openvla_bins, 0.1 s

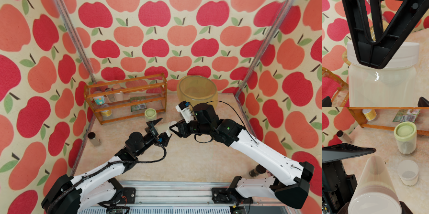R 69 93 680, -70 7 71, 68 -25 69, 54. L 20 106 728, 73 -50 46, 49 86 15, 96. Camera 883, 0 -65 -76

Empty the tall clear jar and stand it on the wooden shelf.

128 128 128 128 128 128 103 128 128 128 128 128 128 255
